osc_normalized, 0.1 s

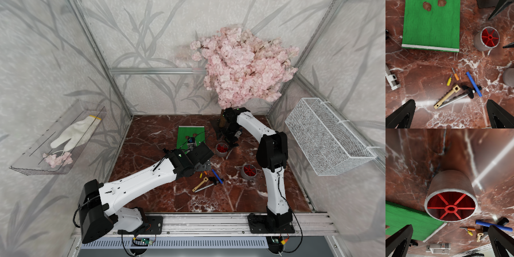R 404 -133 91, -14 24 -96, -87 -49 0, 95. L 237 42 189, 50 -16 -85, 0 -98 19, 96. Camera -54 58 797, 64 0 -77, -1 -100 0

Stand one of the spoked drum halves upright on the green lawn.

[-0.011, 0.003, -0.092, -0.012, 0.010, 0.002, -0.99, 0.000, 0.000, 0.000, 0.000, 0.000, 0.000, -1.00]
